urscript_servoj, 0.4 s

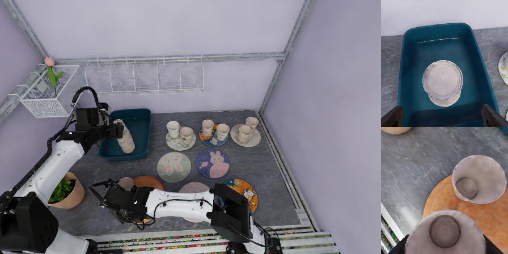R joints 75 117 95 -35 14 20, 173 187 113, 36 45 -82, 77 -63 0, 70. L joints -5 92 78 -26 0 0, 466 267 226, 76 -6 -65, -8 -100 0, 84. Camera -63 -49 818, 65 -4 -76, -6 -100 0
servoj([1.3116, 2.0450, 1.6499, -0.6040, 0.2482, 0.3526]) # right
rq_move(63) # right
servoj([-0.0790, 1.6030, 1.3696, -0.4604, 0.0063, -0.0003]) # left
rq_move(22) # left

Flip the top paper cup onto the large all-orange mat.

servoj([1.3070, 2.0764, 1.6294, -0.5426, 0.2437, 0.3495]) # right
rq_move(79) # right
servoj([-0.0837, 1.7142, 1.4070, -0.3654, 0.0013, -0.0026]) # left
